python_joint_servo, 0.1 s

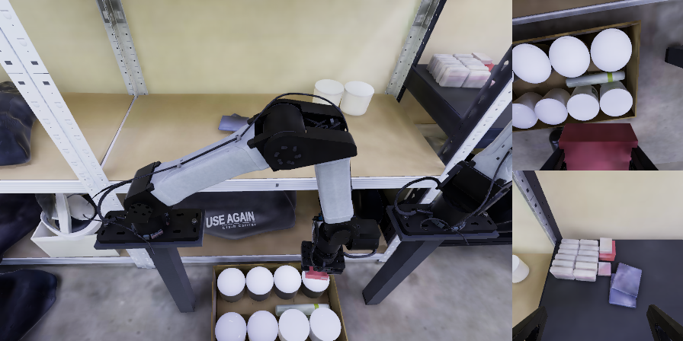R joints -64 90 95 -61 -49 -49, 274 -580 792, 84 0 -55, 1 -100 1, 95. L joints -92 150 78 -17 -1 -83, -8 -73 271, 1 -1 -100, -15 -99 1, 54. Camera -316 121 974, 70 -5 -72, -4 -100 2
right.servo_j([-1.116, 1.576, 1.659, -1.067, -0.848, -0.853])
right.gripper.move(0.095)
left.servo_j([-1.598, 2.621, 1.353, -0.288, -0.009, -1.453])
left.gripper.move(0.054)

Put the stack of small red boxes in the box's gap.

left.servo_j([-1.609, 2.881, 1.585, -0.175, -0.043, -1.559])
left.gripper.move(0.050)
